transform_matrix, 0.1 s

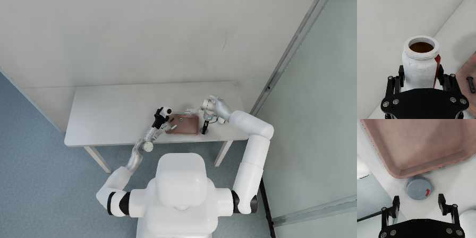R 506 -174 47, 1 1 -100, 94 -34 1, 66. L 589 84 107, 90 -44 4, -29 -67 -69, 52. Camera -147 31 1257, 51 -3 -86, -1 -100 2
right matrix: 0.338 0.941 0.012 0.506 0.941 -0.338 0.005 -0.174 0.009 0.010 -1.000 0.047; gripper: 0.066
left matrix: -0.328 -0.290 0.899 0.589 -0.604 -0.667 -0.436 0.084 0.726 -0.686 0.043 0.107; gripper: 0.052

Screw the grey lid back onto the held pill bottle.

right matrix: 0.344 0.939 0.006 0.506 0.939 -0.344 0.004 -0.175 0.006 0.005 -1.000 0.040; gripper: 0.067
left matrix: -0.328 -0.290 0.899 0.589 -0.604 -0.667 -0.435 0.084 0.726 -0.686 0.044 0.107; gripper: 0.012
